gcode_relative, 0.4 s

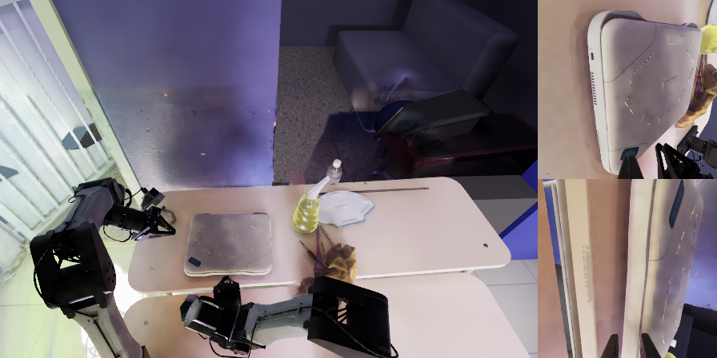R 232 82 32, 85 13 -51, 51 5 86, 18. L 364 244 94, 9 -72 -68, -5 -69 72, 0. Camera -92 -4 800, 68 -5 -73, -5 -100 2

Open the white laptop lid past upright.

T1 G91 G1 X0.1 Y0.2 Z-0.3 A0.1 B0.3 C0.0 S18.5
T2 G91 G1 X-2.4 Y0.1 Z0.0 A15.1 B-30.7 C-36.9 S0.0
